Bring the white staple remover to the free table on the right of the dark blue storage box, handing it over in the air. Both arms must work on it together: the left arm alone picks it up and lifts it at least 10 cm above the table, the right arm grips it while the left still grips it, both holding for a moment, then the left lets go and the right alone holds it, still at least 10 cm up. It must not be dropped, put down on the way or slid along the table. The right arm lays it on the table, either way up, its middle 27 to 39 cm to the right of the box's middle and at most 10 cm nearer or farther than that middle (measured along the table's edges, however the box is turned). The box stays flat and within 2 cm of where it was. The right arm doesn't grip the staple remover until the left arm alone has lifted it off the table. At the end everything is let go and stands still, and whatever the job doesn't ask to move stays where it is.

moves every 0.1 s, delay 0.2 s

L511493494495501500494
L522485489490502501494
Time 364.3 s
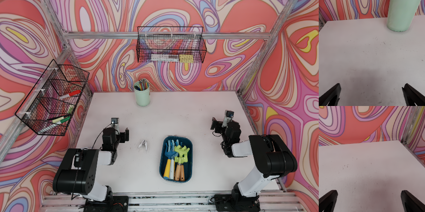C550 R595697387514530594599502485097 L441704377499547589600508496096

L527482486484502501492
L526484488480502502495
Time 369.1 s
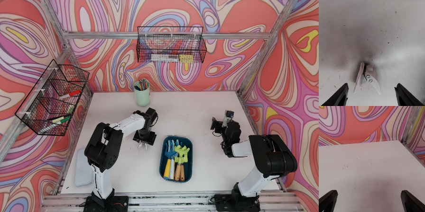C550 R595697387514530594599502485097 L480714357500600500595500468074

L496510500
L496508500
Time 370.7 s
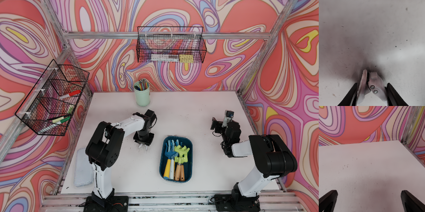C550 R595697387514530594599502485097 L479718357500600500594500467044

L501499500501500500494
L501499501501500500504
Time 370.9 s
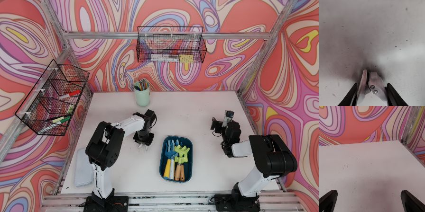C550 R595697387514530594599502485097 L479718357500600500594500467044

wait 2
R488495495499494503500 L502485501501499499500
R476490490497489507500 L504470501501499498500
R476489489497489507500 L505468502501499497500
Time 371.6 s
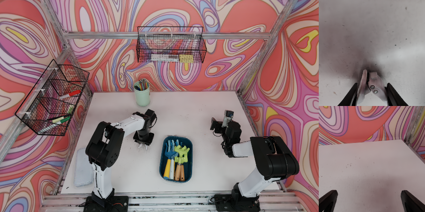C550 R594696387510532594599504488097 L479718357499600499594500467044

R465498482491478513500 L511465500509491478500
R462495481491476514500 L511467502509490475500
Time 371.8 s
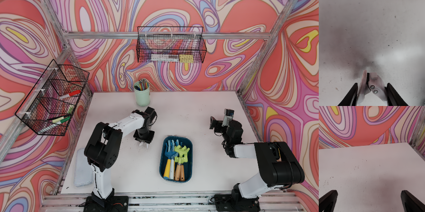C550 R590692386504530595600507494097 L480714358501600500594499467044

R462493481491476515500 L515470505510491473500
R463491482491476515500 L518471507510492472500
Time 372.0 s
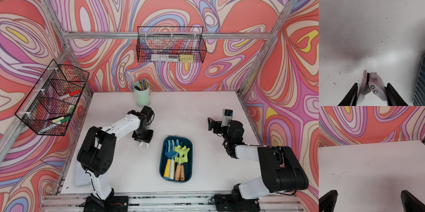C550 R584690383489533594599514507097 L481708357513599505595489471044

R463487484492475515500 L520469507511493470500
R463484484493475515500 L522466510511494469500
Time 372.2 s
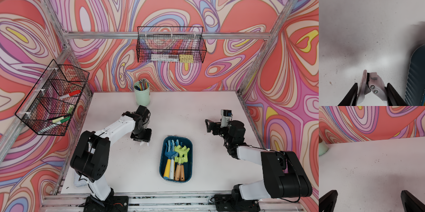C550 R579690380476536590596521517097 L482705357524597509595479475044

R463482483494475516500 L523464511512496469500
R462482482494475516500 L524463512512497468500
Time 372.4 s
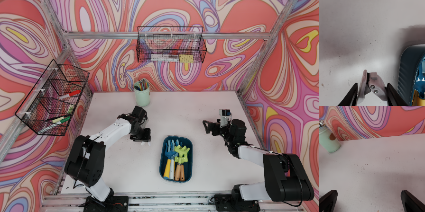C550 R574688379464537585592529527097 L483702356535593513592468478044

R463481481494475516500 L525462511513499468500
R463479482494475516500 L525461511513501467500
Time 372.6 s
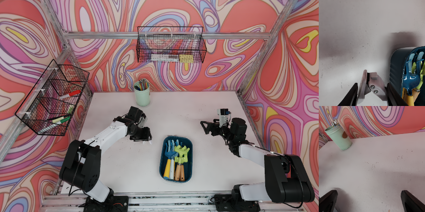C550 R568687377451537579586536536097 L485699357546587518588457479044

R463479481494474516500 L526458511514503467500
R463481481493474515500 L526455512514504467500
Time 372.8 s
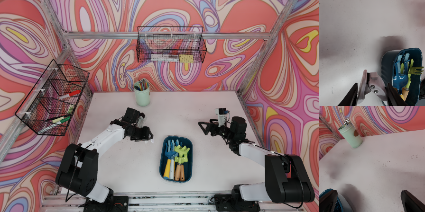C550 R563684374440534572579543544097 L488697357557579521582447479044

R463484480492474515500 L527453511515506467500
R462486479491474515500 L527451510516508468500
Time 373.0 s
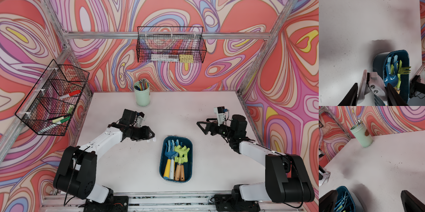C550 R559681373430530565570549552097 L491694358567570524574437477044

R462485478492473515500 L527450509516510468500
R463483479492474515500 L527449509517512469500
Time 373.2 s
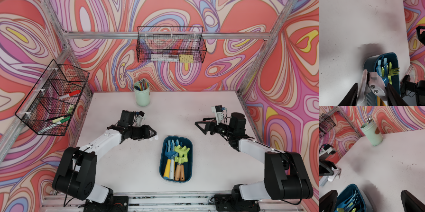C550 R554679371421527556560555558097 L494691359576560525565428474044

R464481480493474515500 L526451508517514470500
R464479480494474516500 L526455506517516472500
